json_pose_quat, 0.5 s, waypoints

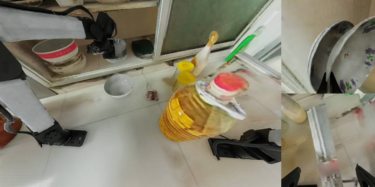R 271 -573 324, 48 -4 -88, -3 -100 3, 92. L 491 238 173, 66 15 -74, 74 7 67, 3. Camera -20 6 459, 56 6 -82, 6 -100 -3
{"right": {"position": [0.271, -0.573, 0.324], "rotation": [0.018, 0.969, -0.010, 0.248], "gripper": 0.092}, "left": {"position": [0.491, 0.238, 0.173], "rotation": [0.213, 0.616, 0.699, 0.294], "gripper": 0.003}}

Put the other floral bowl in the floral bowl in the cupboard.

{"left": {"position": [0.485, 0.233, 0.144], "rotation": [0.205, 0.631, 0.697, 0.272], "gripper": 0.000}}
